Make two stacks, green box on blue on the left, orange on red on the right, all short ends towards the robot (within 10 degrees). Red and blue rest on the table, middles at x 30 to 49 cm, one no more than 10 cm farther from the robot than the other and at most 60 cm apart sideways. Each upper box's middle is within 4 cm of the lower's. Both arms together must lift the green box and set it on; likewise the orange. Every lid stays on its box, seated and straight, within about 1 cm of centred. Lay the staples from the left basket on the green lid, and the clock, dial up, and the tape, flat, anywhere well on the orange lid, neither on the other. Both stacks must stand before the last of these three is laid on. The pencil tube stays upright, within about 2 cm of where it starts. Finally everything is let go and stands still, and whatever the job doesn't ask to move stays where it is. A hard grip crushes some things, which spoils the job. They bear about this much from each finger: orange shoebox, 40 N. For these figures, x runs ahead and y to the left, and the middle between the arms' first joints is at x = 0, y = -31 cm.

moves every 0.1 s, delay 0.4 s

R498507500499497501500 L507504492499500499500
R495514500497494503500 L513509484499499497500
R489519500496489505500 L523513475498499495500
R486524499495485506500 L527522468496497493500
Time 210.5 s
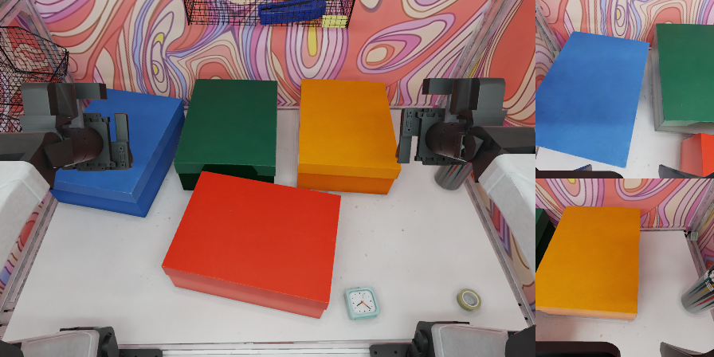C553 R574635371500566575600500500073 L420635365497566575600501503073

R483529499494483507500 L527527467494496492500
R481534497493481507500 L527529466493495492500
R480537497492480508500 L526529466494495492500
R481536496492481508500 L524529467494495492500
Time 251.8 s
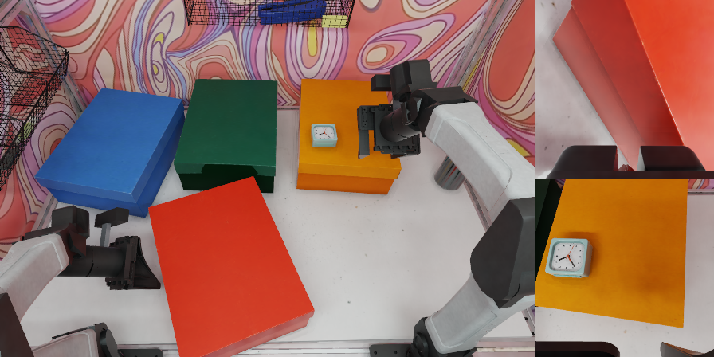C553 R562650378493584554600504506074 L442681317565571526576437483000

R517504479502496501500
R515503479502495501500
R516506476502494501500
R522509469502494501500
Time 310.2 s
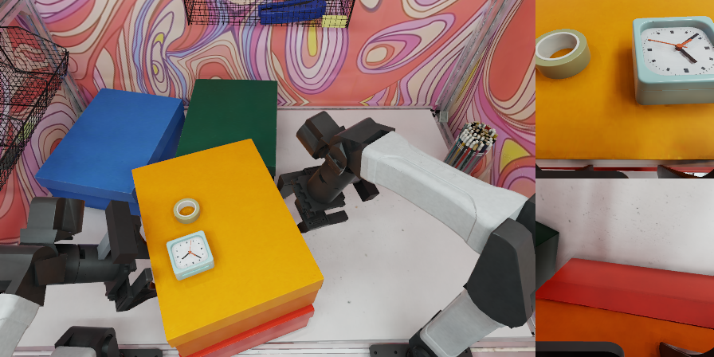C553 R505654342467594505538518410071 L449655313571563531539502408070

R501502484492498505500 L506489498504505493500
R507504488494500502500 L501490499504504495500
R511505492496500500500 L498492500504503498500
R514505494498501499500 L495493503505502501500
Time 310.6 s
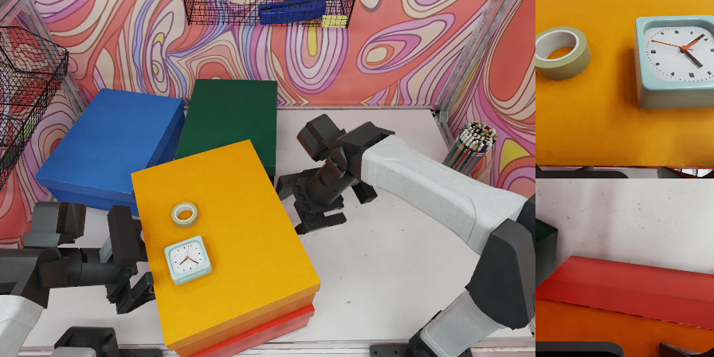C553 R504654342464593504538519409071 L448657313571563531539502408070

R515505495498501498500 L494494505504501502500
R513504496 L493495503503500501500
R511502497 L493497501
R511502498500499499500 L493497500503501501500
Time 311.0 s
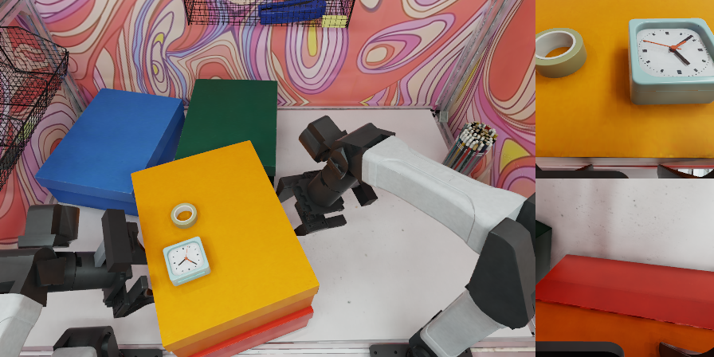C553 R505655342464593502537517409071 L448656311573561530537502407070

R509501500 L494497501504502501500
R508501500 L494497501503502500500
R507501500 L495496502504502500500
R506501498 L497495504504502500500
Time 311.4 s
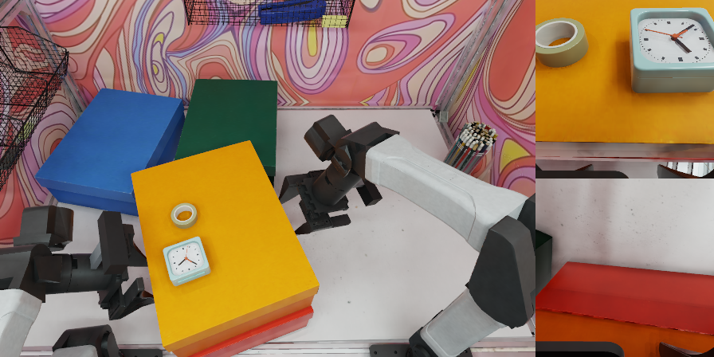C553 R507655343464593503535516408071 L445657310572563530538501408070

R505501497 L499494505505502500500
R504501497 L500494504503501500500
R504501497 L500494503
R504501497 L500494503
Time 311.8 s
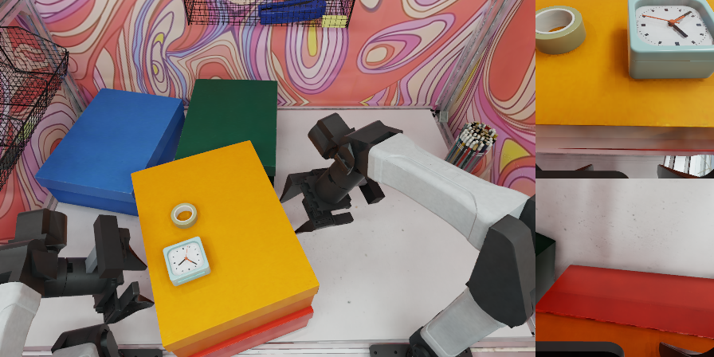C553 R509655344464593503535516408071 L444658309572563530537502407070

R503501497 L500494503
R503501497 L500494503
R503501497 L500494503
R503501497 L500494503
R502501497 L500495503
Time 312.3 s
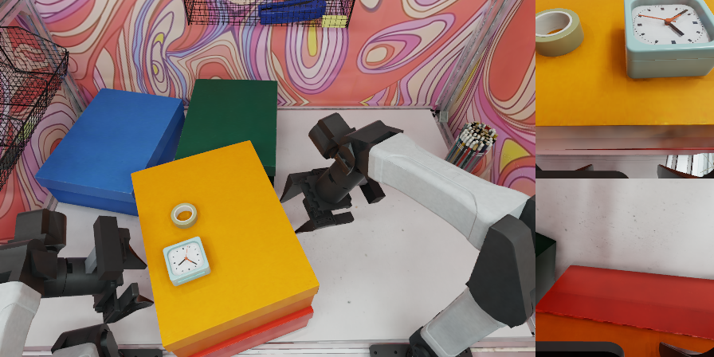C553 R509655344465593503536516408071 L444658310572563530537503407070

R502501497 L500496502
R502501497 L500498501
R502501497
R502501497
